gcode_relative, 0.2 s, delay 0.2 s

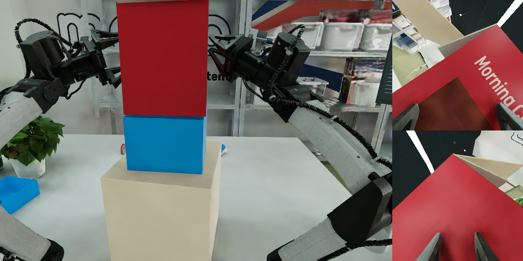R 196 -113 617, 50 75 42, 64 1 -77, 39. L 224 114 593, 46 -84 29, -52 2 85, 94. Camera -493 -81 638, 94 1 -34, 2 -100 1

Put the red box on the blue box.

T1 G91 G1 X1.1 Y-17.4 Z-1.5 A-0.2 B0.4 C0.0 S94.0
T2 G91 G1 X-6.8 Y25.7 Z-0.2 A-0.2 B0.1 C-0.2 S93.9
